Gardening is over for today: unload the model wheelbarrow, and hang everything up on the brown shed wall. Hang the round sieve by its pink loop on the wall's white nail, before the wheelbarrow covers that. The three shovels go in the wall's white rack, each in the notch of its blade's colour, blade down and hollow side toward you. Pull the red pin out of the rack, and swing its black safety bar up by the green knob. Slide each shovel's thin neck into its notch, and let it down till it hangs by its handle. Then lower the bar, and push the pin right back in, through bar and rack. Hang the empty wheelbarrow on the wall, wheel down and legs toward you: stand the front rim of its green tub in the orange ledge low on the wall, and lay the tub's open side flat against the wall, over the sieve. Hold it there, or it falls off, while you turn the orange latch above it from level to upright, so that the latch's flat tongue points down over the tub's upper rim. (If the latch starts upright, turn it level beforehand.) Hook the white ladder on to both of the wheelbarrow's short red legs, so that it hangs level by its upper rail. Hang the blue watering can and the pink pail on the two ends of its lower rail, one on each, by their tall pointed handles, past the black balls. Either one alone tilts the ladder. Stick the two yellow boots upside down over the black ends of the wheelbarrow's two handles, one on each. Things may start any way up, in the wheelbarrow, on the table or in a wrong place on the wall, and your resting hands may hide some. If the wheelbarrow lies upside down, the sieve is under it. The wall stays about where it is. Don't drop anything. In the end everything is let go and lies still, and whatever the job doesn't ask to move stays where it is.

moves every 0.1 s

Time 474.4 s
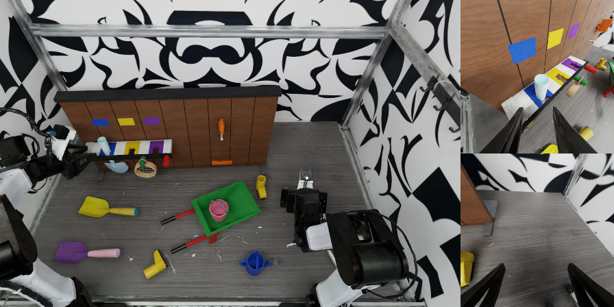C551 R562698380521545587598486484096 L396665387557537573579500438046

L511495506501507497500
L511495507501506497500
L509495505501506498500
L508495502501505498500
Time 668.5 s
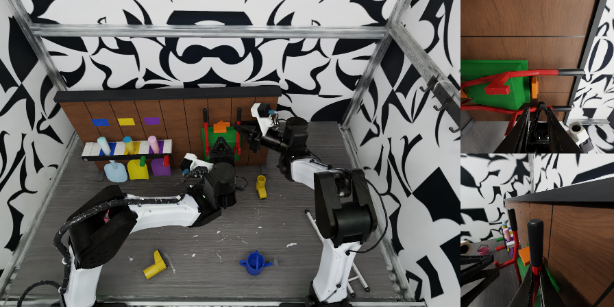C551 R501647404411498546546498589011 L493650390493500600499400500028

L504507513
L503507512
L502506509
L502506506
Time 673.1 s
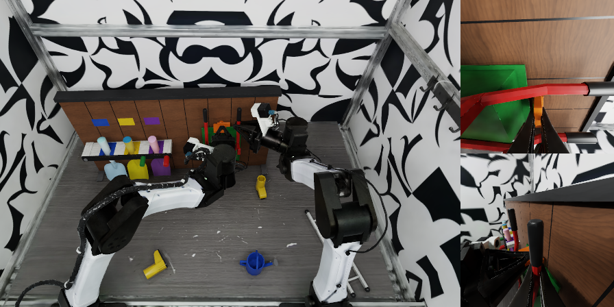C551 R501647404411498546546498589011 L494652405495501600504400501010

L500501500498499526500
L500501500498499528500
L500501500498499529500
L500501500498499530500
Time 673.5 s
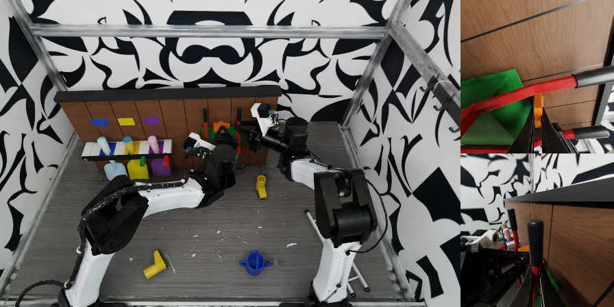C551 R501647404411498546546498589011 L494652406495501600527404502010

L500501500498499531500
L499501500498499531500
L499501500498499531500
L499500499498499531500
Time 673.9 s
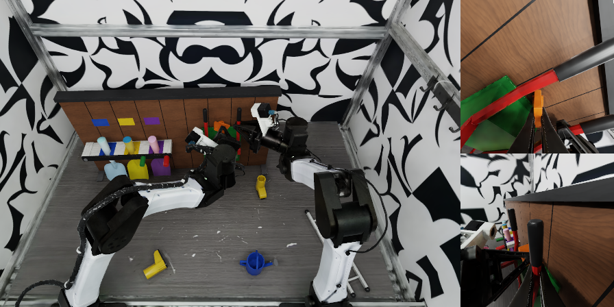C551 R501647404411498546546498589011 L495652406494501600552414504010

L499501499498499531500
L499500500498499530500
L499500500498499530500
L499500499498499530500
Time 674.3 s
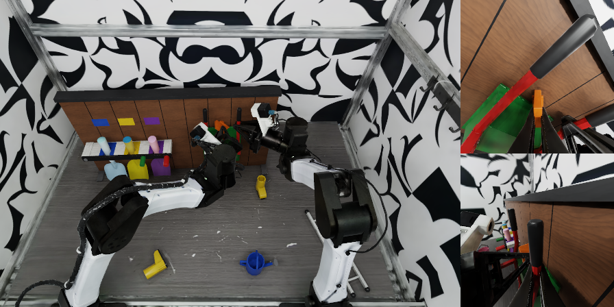C551 R501647404411498546546498589011 L495653406494501600572431505010

L499500500498499531500
L499500500498499531500
L499500500498499531500
L499500499498499530500
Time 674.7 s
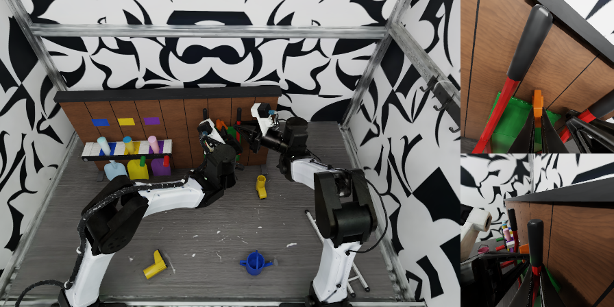C551 R501647404411498546546498589011 L496653406494501600588453506010

L499500499498499530500
L499500499498499530500
L499499499498499530500
L499499500498499530500
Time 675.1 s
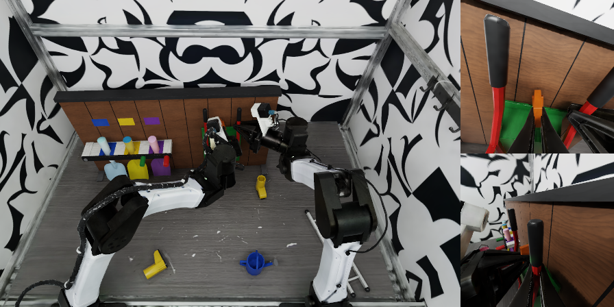C551 R501647404411498546546498589011 L496654406494501600597477507010

L499499500498499530500
L499499500499499523500
L499499499499499515500
L499499499500499509500
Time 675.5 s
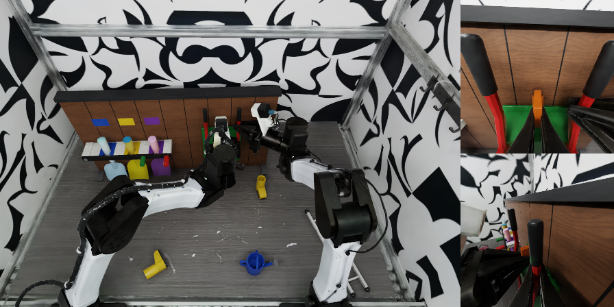C551 R501647404411498546546498589011 L496654406493501600600497507010

L499499500500500505500
L499499500500500504500
hold
hold
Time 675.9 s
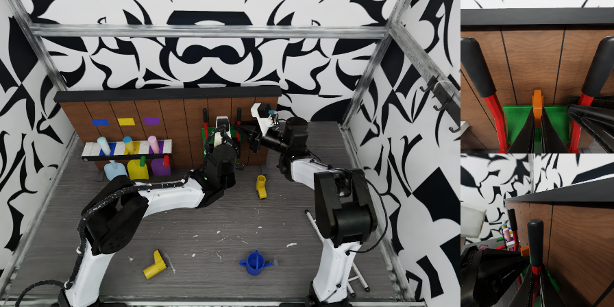C551 R501647404411498546546498589011 L496654406493501600600500507010

hold
hold
hold
R500501500499500499518 L500499500501500499511
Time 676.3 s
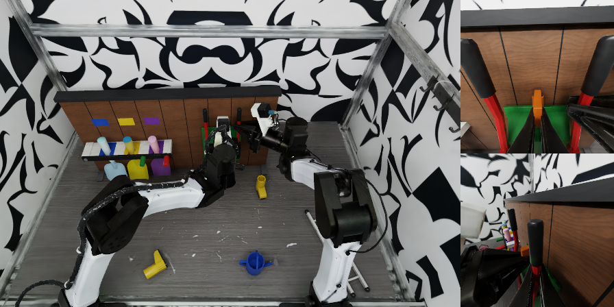C551 R501647404411498546546498589012 L496654406493501600600501507011

R500501500499500499518 L500499499501500499511
R500501500499500500515 L500500500501500499508
R498492497 L500500500
R496485495504498502500
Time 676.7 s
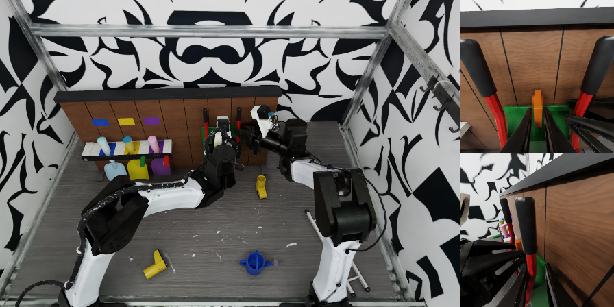C551 R502651405412502548548500588028 L496654406493501600600501507020

R496485495504498502500
R497485496504498502500
R497486496504498501500
R511487489504498501500 L501502486
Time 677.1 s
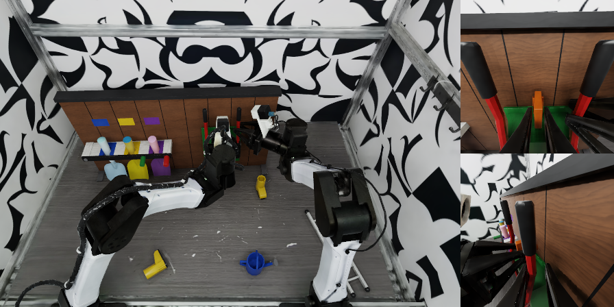C551 R502651405412501548548500588028 L496654405493500600600500507020

R525489483503499501500 L502502472
R526490482503499501500 L501500471
R526491483500501501500 L502485468500500499500
R521494484496501501500 L500469468502500497500
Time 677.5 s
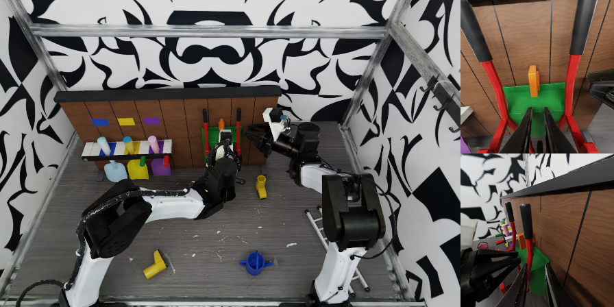C551 R510650401413500550550500587028 L497661398496504600600506504020

R515501485489504502500 L496467473498503503506
R512505490483507503500 L494470478494506509506
R508510493478510503506 L493477482489509514507
R508514496474512504506 L494486482486512517500
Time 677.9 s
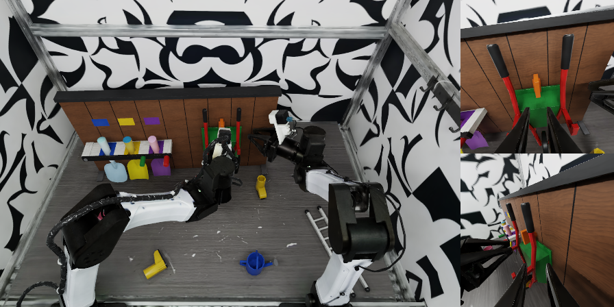C551 R514650398416505554555513583032 L496654392501508600599512498029

R508517497473514504505 L494496480484514519505
R509519498472514504500 L493505477482514520500
R508520497471514503500 L491511474481515520500
R506520496471514503500 L488513471480514520500
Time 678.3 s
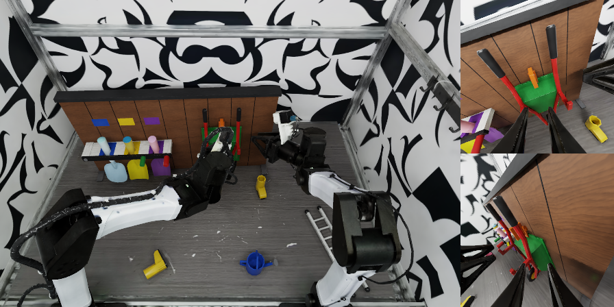C551 R518654399424516563565534568035 L495655386512525596594527481032

R505520495472514503500 L483516467479514519505
R505519495472514503500 L479517465479513518505
R506519495472513503505 L475520462479513517505
R506516495473513503505 L472522460478512516500
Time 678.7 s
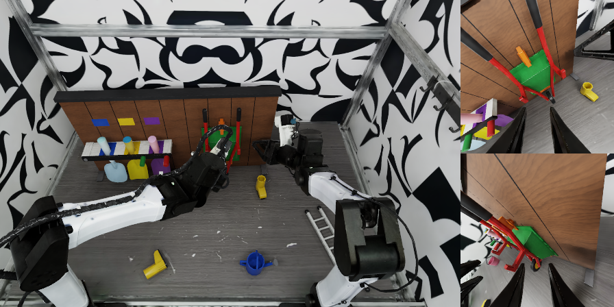C551 R520661399432532566571552548038 L490661376518546587585536463038

R504507497481510502500 L478516469484509512500
R503503497483509502500 L478516468484508511500
R503502496483509503500 L476517466484508510500
R502500497486508502500 L477513469485507509500
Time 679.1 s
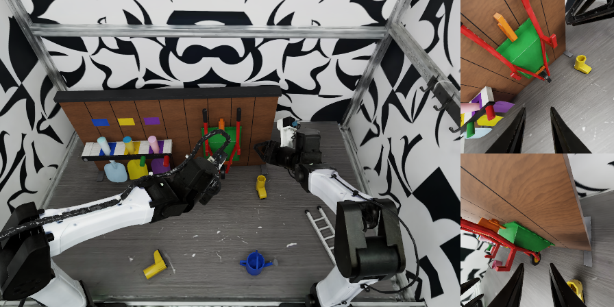C551 R522666399438543566573561529039 L485668367520562576577538449039

R502500496485508502500 L474512466485506508505
R502500496485509502500 L474512465485506508505
R502499496486508502500 L474513465485506508500
R502500496485508502500 L472514463485506508500
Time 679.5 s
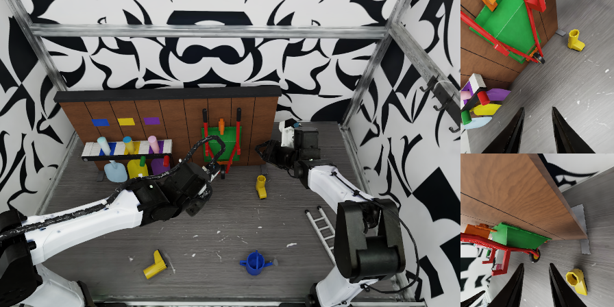C551 R523669398443551564574566513039 L478673358519573565571535439043

R502502496484508502500 L471514462484506508500
R502503496484508502500 L470515461484506508500
R502506496484508502505 L469514460484505508506
R502510495482508502505 L469515459483505508506
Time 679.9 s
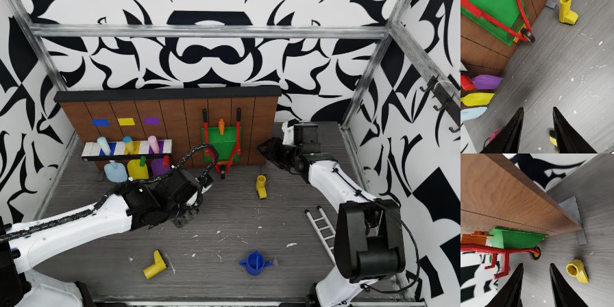C551 R525669398447558561572569498043 L471679348517584552565530430048

R501513495481508502500 L468516457483505508500
R501514495481508501500 L467516456483504508500
R501515494481508501500 L466516455483504508500
R501515494481508501500 L466514456483503507500
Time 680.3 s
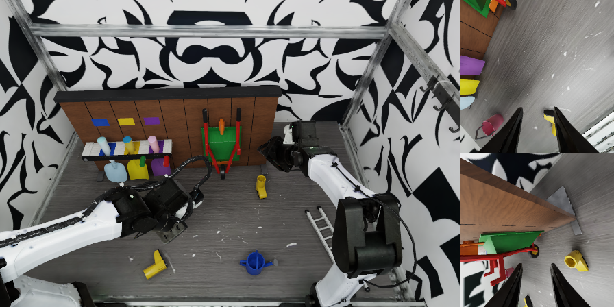C551 R527672397450566556570569481044 L463685336513592537560523423049

R501511495485506501500 L474509466487502505500
R501511495485505501500 L474509466487502505506
R501511494484506501500 L473510464486502506506
R502512495483507501500 L468512458484502507500
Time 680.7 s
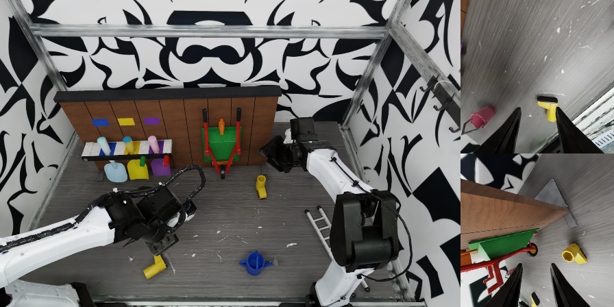C551 R528675397452572550567567467044 L457689327510596526558516420055

R501510495486505501500 L473508466487502506500
R502512493485506501505 L473508465487501505505
R502512493484506501505 L472510464486501505505
R503512494482507501500 L468513458484501506500
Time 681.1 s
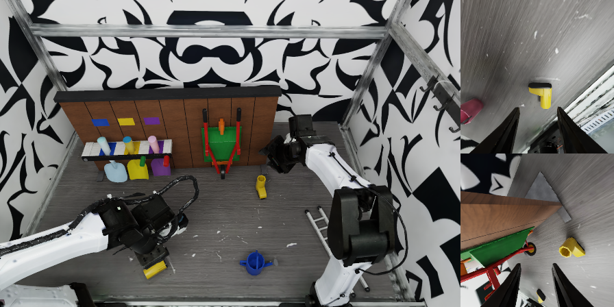C551 R528677396454577544563564455048 L450693318506599514556508418059

R504513494480509502500 L474523466487501506500
R505515492478510502500 L482531476490501504500
R505514491480508502500 L489528486494501503500
R505516489478509502500 L496515493
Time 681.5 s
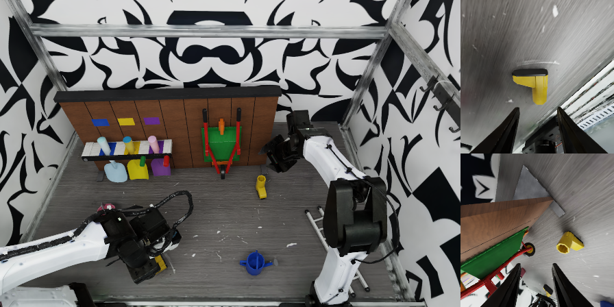C551 R529681396455582535557557441048 L444703311501600504555502417059

R507516489476510502500 L500503498
R508517489473512503505 L500498499
R509518488471513503505 L498498497
R508518484470513503500 L496498496
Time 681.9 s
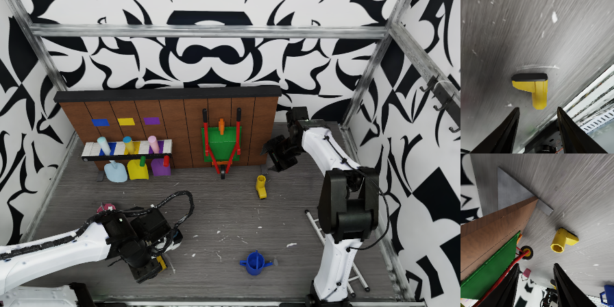C551 R531685396457587523548544424053 L445703312503600505555502417059

R507518482469513504500 L495498495
R506517481469513505500 L495498495
R506516481469513505500 L495498495
R505515480471512505505 L496498496
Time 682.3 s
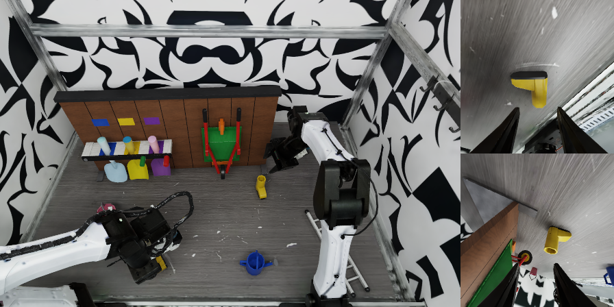C551 R533690396456589510537529412053 L445703311502600504555502416059

R504513480473511505505 L498498498
R500512480477508504505
R498510482482506503500
R496510483485504503500
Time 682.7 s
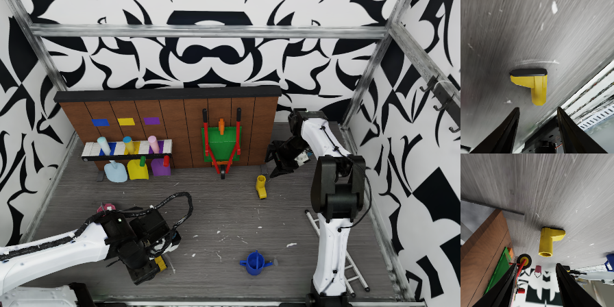C551 R535694393454589499528514405060 L444703310501600503555502416059

R496510485487503503500
R495511486488502503500
R495512486488502502500
R496508487490501502500
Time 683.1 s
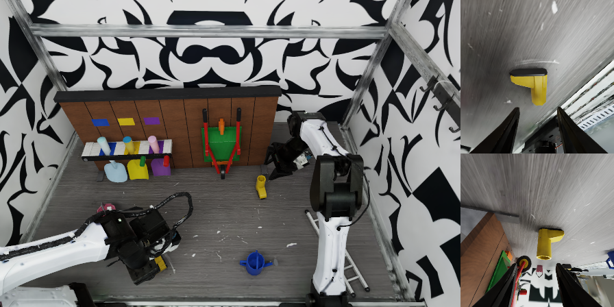C551 R534696392453588496525509404060 L444703310501600503555502416059

R496506487491501502500
R497504488491500502500
R497504488492500502500
R498504488492500501500
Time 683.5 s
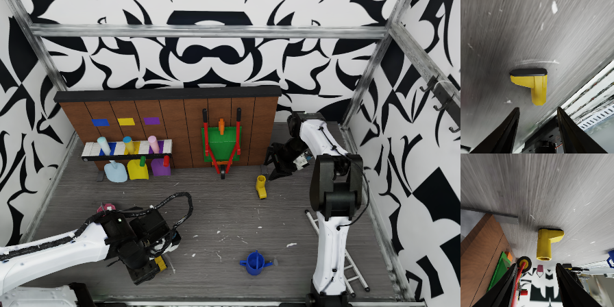C551 R534697392453588496524508403060 L444703310501600503555502416059

R497504488492500501500
R498503489493500501500
R499502492495500501500
R499499495
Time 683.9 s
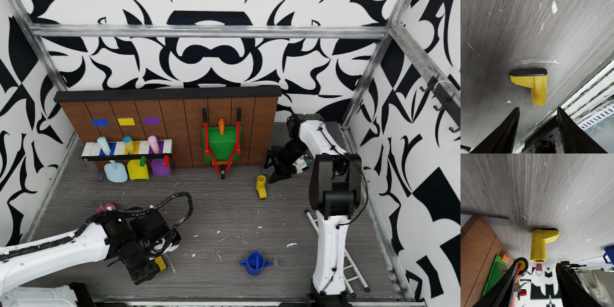C551 R534698390452587491524503403060 L444703310501600503555502416059

R499498498
hold
hold
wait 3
R494507500500500500500 L500509500498499500500
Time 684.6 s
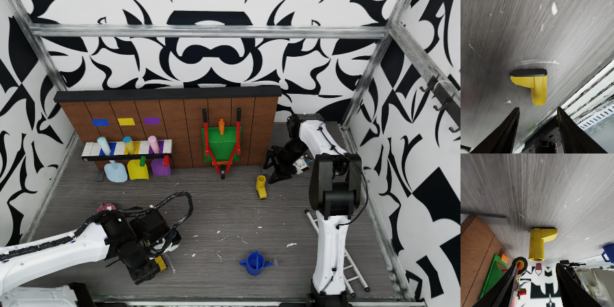C551 R534698389452587490524502403060 L444703310501600503555502416059

R490513498499499501500 L500516500497499500500
R487517497 L500522499496500501500
R485520495497499501500 L497525497495500502500
R487520495 L496523496495500502500
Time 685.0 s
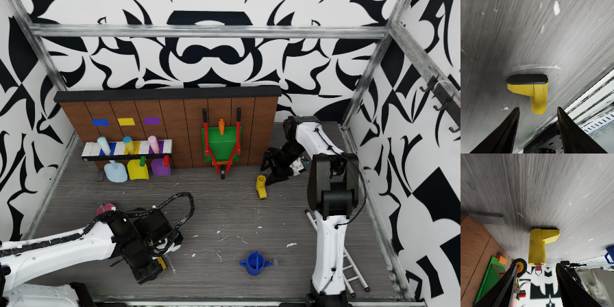C551 R531700389451587489524502403060 L445707311502600501556500417059

R490519497 L497519496497500501500
R492517497 L497517496
R493516497 L496517496
R492516497 L495517495498501502500
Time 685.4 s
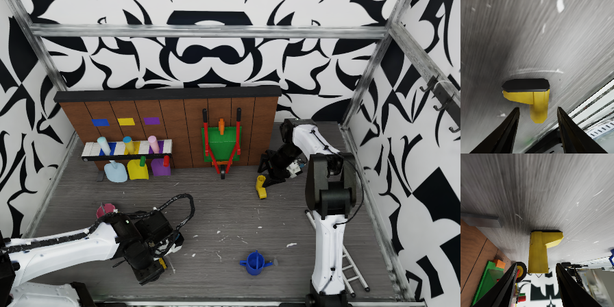C551 R529703388451586489524501403060 L446710311503600501556499417059

R492517496 L495517495497501502500
R493515496 L495515495498501502500
R495512497 L495512495498501502500
R496510497 L494510495498501503500
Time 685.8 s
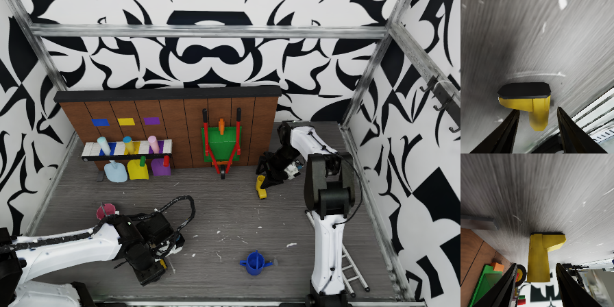C551 R528705388451586489524501403060 L446712312503600501556499417059

R497509497 L494509495497500503500
R497509496 L493508494497500503500
R497509496 L493508494498501503500
R498508496499500500461 L494506495498501502462
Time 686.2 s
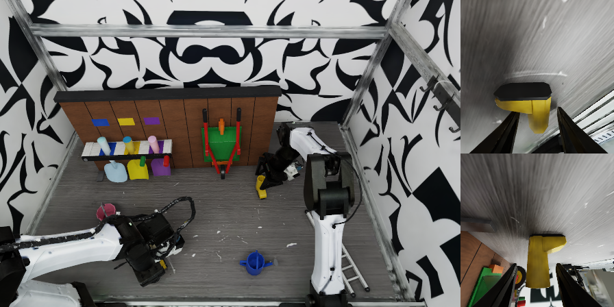C551 R527707388451586488524501403051 L445713311502600499556498417051

R499505498499500500461 L495504496498500502462
R500501500500500500479 L498502498499500501479
R500500500500500500493 L499501499499500501494
R500500500500500500493 L499501499499500501494
R500500500500500500493 L499501499499500501494
L499501499499500501504
L499501499
hold
L499501499
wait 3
L499501499
L499501499
L499501499
R500482500 L499484499
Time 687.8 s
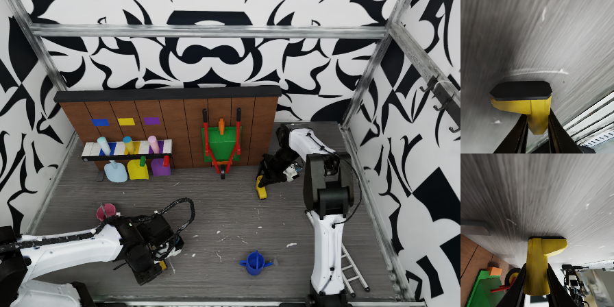C551 R527707387451586488524500403028 L445714310501600499555498417028

R500464500 L499467499
R501457493502499496490 L502455507503498498500
R502457486505498491490 L507449516508497495500
R504462477506497488490 L506453518509496494500
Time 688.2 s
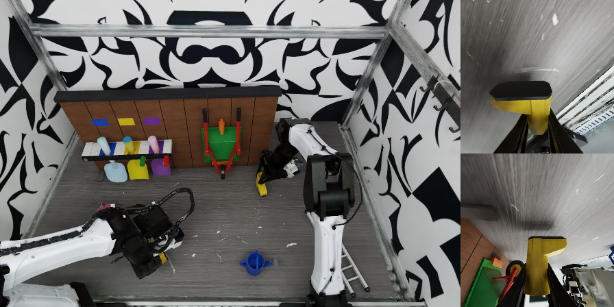C551 R526701386454588488526500403028 L447703313505600502556499417028

R506466477508496485504 L505458521510495495500
R510472481509497484500 L506460526512494495500
R512479484510497482490 L509458530514493493500
R511484491508498486490 L506467524512494495500
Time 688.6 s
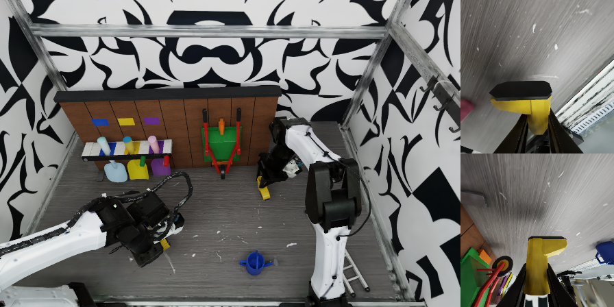C551 R527695379467594490531501405028 L450693319511599510559502419028

R511486496510498486490 L507466526513493494500
R512487499511498485490 L508464528514492493500
R512487497512497483504 L511457535516491491500
R511485498514496482500 L513452539519490489500
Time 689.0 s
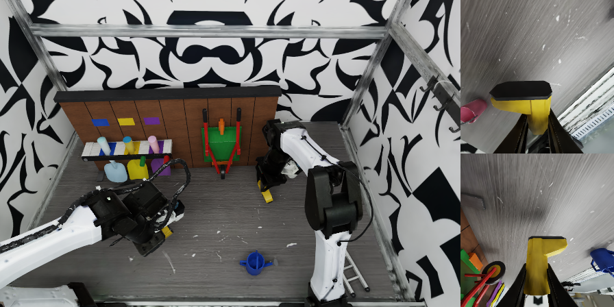C551 R528696376479598493535501406028 L452686326515597519563506423028

R512485500515496481490 L514451540520490489500
R513486501515497481490 L514452540520490488500
R514486503515497481490 L515451541520490488500
R515487504515497481504 L516450543521490487500
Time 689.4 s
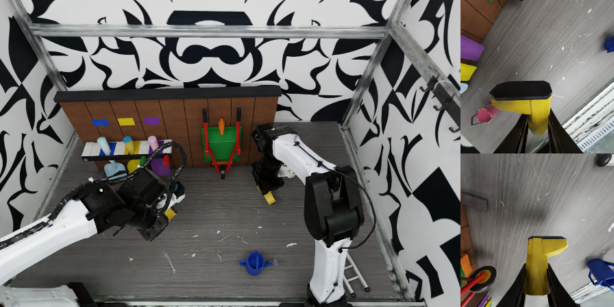C551 R529696374495600500541502409028 L456676335521592533568511428028

R515486504515497481500 L516450543521490487500
R515485504515497481490 L517451544521490487500
R515484505516497480490 L517450545521489486500
R515484506516498481490 L516451544521489486500
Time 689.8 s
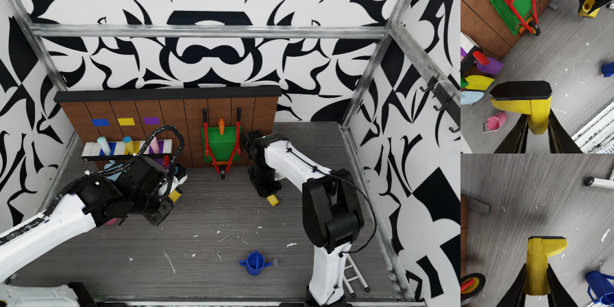C551 R530697372512599508547501411028 L461667345526584547573514434028

R515484506517498481504 L517448545522489486500
R515483506517497480500 L517446546522489485500
R515482506517497481490 L516446545522489485500
R515482507517497481490 L516445546523489484500
